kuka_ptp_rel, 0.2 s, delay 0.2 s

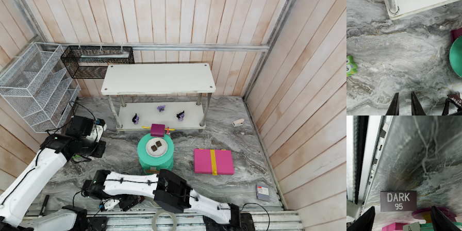R joints 80 144 127 -88 14 -36, 117 105 45, 19 -29 -94, 89 46 3, 77. L joints -14 67 60 -57 0 1, 268 236 187, 43 -11 -90, -26 -97 0, 15. Camera -118 -57 882, 63 -2 -78, -2 -100 1

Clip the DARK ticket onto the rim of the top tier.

R: PTP_REL {A1 0.16, A2 0.22, A3 0.33, A4 -0.35, A5 0.22, A6 -0.13}
R: GRIP(77.9)
L: GRIP(15.0)
